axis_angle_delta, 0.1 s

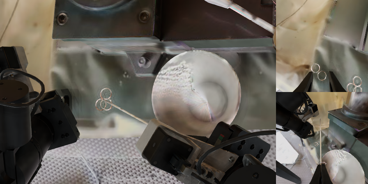R 191 13 123, 47 82 -32, 87 -50 0, 2. L 247 228 24, 57 17 -80, 29 -96 1, 29. Camera 151 -200 722, 14 39 -91, 6 -92 -39

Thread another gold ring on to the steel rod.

right rotation: -0.52 0.09 -0.85 0.1; gripper: 0.0
left position: 1.3 -0.7 1.0; rotation: -0.20 -0.95 -0.26 3.5; gripper: 2.9
